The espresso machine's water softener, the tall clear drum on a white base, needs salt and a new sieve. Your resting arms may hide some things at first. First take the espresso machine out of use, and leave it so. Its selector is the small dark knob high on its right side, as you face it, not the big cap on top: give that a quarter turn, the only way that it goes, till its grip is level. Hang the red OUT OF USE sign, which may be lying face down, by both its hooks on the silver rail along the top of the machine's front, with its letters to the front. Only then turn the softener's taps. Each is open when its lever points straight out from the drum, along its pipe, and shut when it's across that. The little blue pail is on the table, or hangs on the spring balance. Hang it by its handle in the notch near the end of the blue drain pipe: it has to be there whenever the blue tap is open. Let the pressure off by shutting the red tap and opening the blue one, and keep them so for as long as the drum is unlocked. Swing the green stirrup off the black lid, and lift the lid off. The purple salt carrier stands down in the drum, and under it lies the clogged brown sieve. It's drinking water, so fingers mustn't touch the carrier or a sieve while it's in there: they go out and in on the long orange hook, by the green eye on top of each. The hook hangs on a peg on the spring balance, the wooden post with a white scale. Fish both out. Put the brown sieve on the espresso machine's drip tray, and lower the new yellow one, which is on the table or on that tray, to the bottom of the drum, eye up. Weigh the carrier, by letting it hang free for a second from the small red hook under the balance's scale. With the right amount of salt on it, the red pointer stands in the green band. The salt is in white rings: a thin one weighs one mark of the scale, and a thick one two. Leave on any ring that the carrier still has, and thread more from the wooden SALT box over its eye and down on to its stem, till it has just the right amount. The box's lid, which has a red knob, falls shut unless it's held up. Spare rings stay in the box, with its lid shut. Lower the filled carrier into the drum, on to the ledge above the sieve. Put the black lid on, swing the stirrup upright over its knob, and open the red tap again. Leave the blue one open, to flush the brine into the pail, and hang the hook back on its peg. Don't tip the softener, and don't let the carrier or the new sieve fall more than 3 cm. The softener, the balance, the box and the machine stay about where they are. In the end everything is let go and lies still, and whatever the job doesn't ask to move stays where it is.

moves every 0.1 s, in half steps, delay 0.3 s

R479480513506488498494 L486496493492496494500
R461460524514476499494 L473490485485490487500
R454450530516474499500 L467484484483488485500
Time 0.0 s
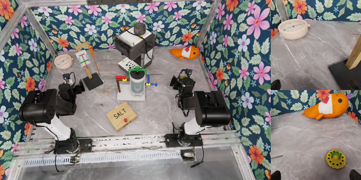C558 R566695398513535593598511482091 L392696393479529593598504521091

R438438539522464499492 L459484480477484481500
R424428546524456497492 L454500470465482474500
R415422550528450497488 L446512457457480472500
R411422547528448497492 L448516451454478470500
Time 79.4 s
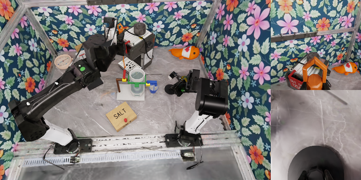C558 R552712389452575546571502571021 L479601388536501593593500464017

R504508506 L549500483506562500490
R504508506 L549496481508562498490
R504504504 L549492479510564499490
R504502502 L549514483506564498490
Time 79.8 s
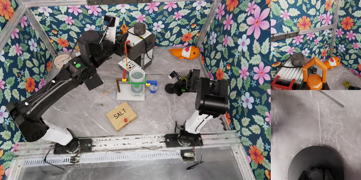C558 R552712391452574547571500571021 L484601388559502581581499441017

L549534483504564500490
L539554480504554498490
L531576478506546498490
L521562483504532498490
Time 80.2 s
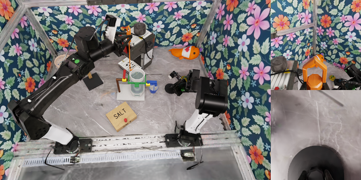C558 R552712391452574548572501570021 L489603387579502562562499421017

L509550490506536496490
L500538496510542495490
L494536500512550495490
L496534498510556497490
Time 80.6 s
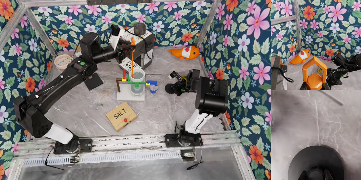C558 R552713391453574548572501570021 L492615384589505546546496411017

L497532490510560497490
L495526482510562497490
L493520480512564495490
L489518479512562495490
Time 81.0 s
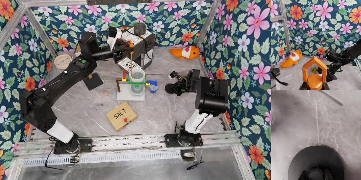C558 R552713391453574548572501570021 L491621387597502525525497403017

L491512482510548497490
L493512480508534496490
L497510480508524496490
L499514486508518498490
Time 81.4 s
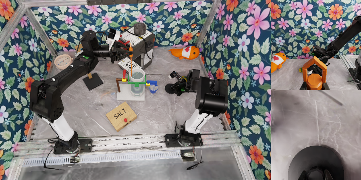C558 R552713391453574548572501570021 L490626386600500498498498400017

L500524494506514500490
L500528500502510500490
L504526506500506500490
L507524510
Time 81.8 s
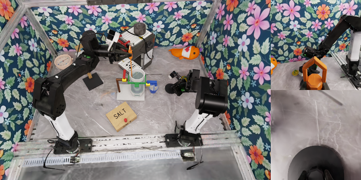C558 R552713391453574548572501570021 L489626383599499487487502401017

L513524513496500502490
L509522513
L507518510
L506514508
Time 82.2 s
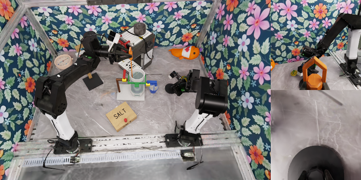C558 R552713391453574548572501570021 L490628383599499483483503401017

L506514508
L506514508
L506514508
L506510506
L504504504
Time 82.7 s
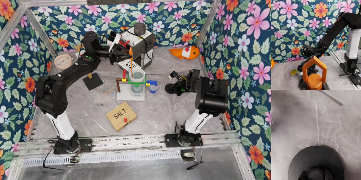C558 R552713391453574548572501570021 L490629384599499483483502401017

hold
hold
hold
hold
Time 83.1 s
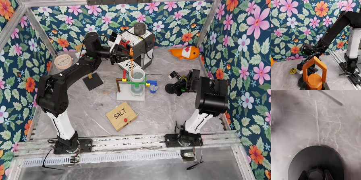C558 R552713391453574548572501570021 L490631385599499483483500401017

hold
R500500500500500500524 L506500496500502500490
R500500500500500500524 L512500493
R500500500500500500517 L510500493
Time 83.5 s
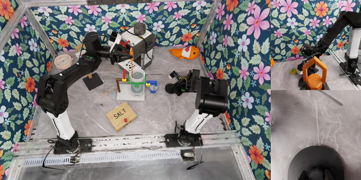C558 R552713391453574548572501570021 L491631385599499483483501401017

L506502496
hold
hold
R500488508504498498500
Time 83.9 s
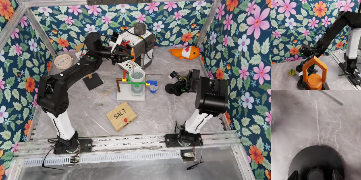C558 R552713391453574548572501570043 L492631384598499482482501402017

R501476514506498498500
R514456499506498498500
R527440483506498498500
R543436478500514498500
R547440478492528498500
R532456492486536501500
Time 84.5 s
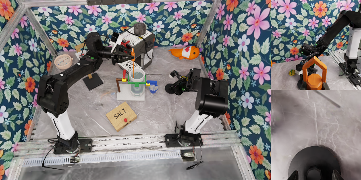C558 R554710391454574549572499569043 L492631384598499482482501402017

R524470503482542503500
R521480515482548503500
R525484521482552503500
R523486525484554501500
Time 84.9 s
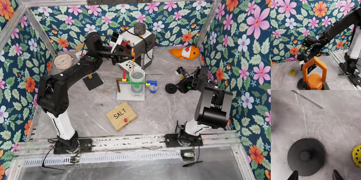C558 R561700390462575554580497559043 L492631384598499482482501402017

R527490527484556501500
R527490529484556501500
R529488530486556501500
R529488530486558501500
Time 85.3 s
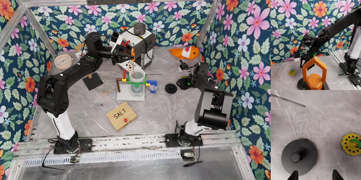C558 R564697392475580555592502539043 L492631384598499482482501402017

R529492528484558499500
R529494526484558499500
R531494526484558499500
R531494524484558499500
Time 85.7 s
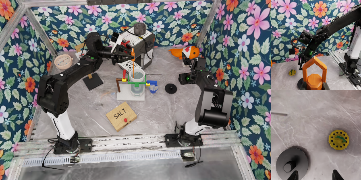C558 R568694396490583555599503514043 L492631384598499482482501402017

R531494524484558497500
R531500526486558497500
R531506524486558497500
R529528520486546497500
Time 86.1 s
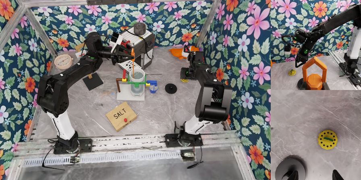C558 R572691401503586550599503488043 L492631384598499482482501402017

R523540515490532499500
R517546511492522500500
R513538511496516500500
R513532515498512498500
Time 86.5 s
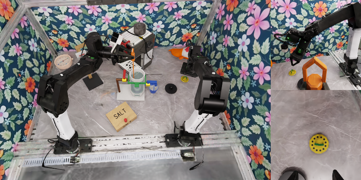C558 R576692405515589543594501465043 L492631384598499482482501402017

R511524517500510496500
R509524518500508496500
R509524518502506496500
R511524519502504496500
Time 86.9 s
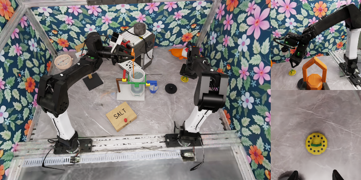C558 R577697405516591538591501459043 L492631384598499482482501402017

R509524518502504496500
R507522514
R507520510
R508514508
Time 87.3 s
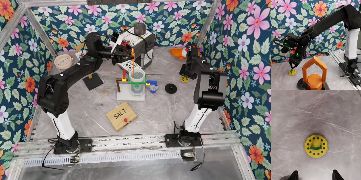C558 R577699406517591538591501458043 L492631384598499482482501402017

R508514508
R508514506
R508514506
R506512504
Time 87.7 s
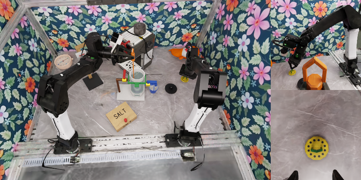C558 R577700407517591538591501458043 L492631384598499482482501402017

R504508502
R502504502
hold
R498504498
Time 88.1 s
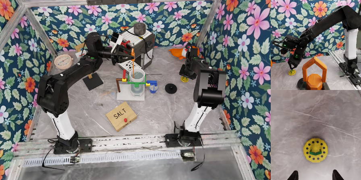C558 R578701408518591538590500457043 L492631384598499482482501402017

R498504498
R498502496
R498502496
hold
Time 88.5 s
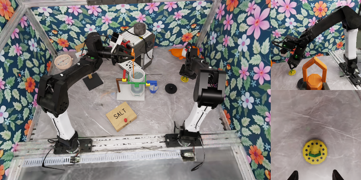C558 R579701408519591538590500456043 L492631384598499482482501402017

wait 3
R502528502498498500500
R504554506498496502500
R507564518500498500500 L508500498502504500490
R510556531 L516500497
R512534539508498498500 L520500495502506498490
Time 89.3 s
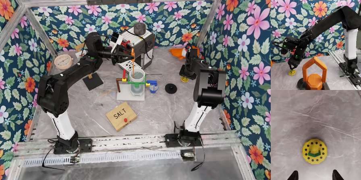C558 R579703408519591537590499456043 L492631384598499482482501402017

R512520537510498499500 L524498493502508498490
R510504531510498499500 L518490495504506498490
R507498522506498498500 L514490495504504498490
R505494516 L512492495504504498490
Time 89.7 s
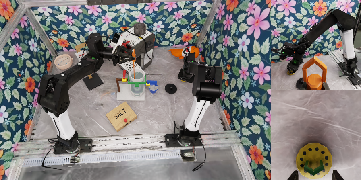C558 R579714409518592534590499456043 L493632384598500481481500402017

R505494512 L510492497
R505492512 L510492497
R505492512 L510492497
R505492512504498500460 L506488492506504498490
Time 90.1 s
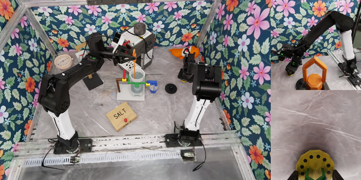C558 R580715411519591536590499455043 L494632383598499480480500402017

R503492512504498500460 L503484490506502498490
R502494508504498500478 L495472486508502496490
R498498506502498500477 L491462480510500495490
R498500502500500502477 L485442477510502495490
